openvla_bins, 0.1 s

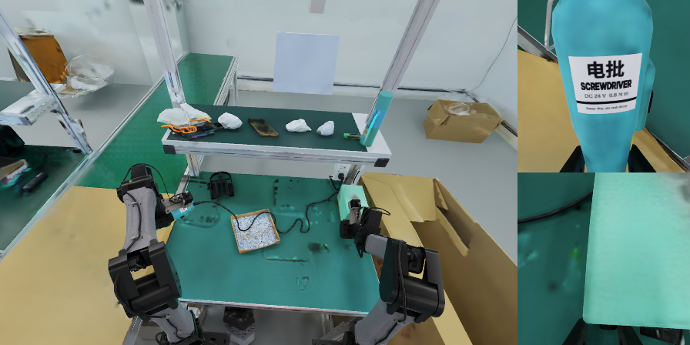R 357 212 946, 0 -3 100, 100 4 0, 26. L -322 162 795, -6 49 87, 53 76 -39, 37. Camera 858, 3 -69 -72

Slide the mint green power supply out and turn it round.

129 128 128 128 129 128 36 117 130 129 127 124 126 0
